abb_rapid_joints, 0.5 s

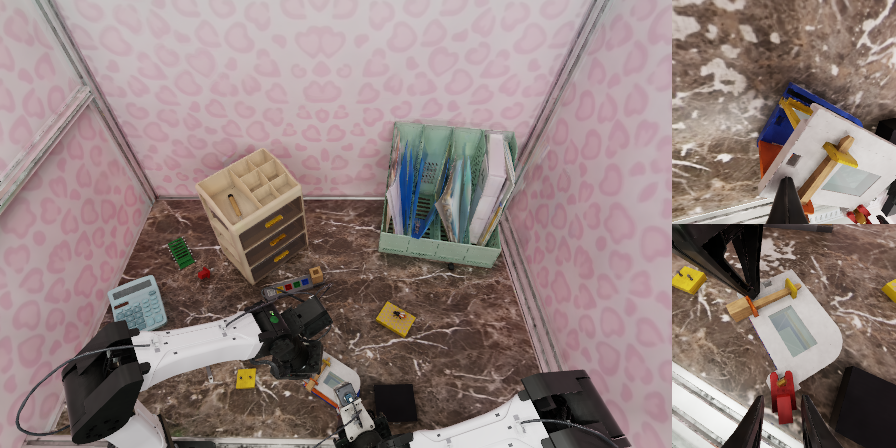R joints 103 71 31 -35 45 69, 70 -72 85, 65 33 -69, 46 -89 0, 31. L joints -56 96 63 -46 9 -55, 160 16 77, -3 -24 -97, -4 -97 24, 0. Camera -103 -57 912, 63 2 -77, 1 -100 -1
T_ROB_R: MoveAbsJ [102.9,71.3,31.2,-34.8,44.8,68.5], vmax, fine, tool0;
T_ROB_R: g_MoveTo 31.5;
T_ROB_L: MoveAbsJ [-56.0,95.6,62.7,-46.2,9.0,-54.9], vmax, fine, tool0;
T_ROB_L: g_MoveTo 0.0;

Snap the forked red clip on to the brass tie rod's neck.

T_ROB_R: MoveAbsJ [103.6,71.8,31.3,-35.6,43.3,69.1], vmax, fine, tool0;
T_ROB_R: g_MoveTo 32.5;
T_ROB_L: MoveAbsJ [-56.0,97.3,60.4,-47.8,8.6,-54.5], vmax, fine, tool0;
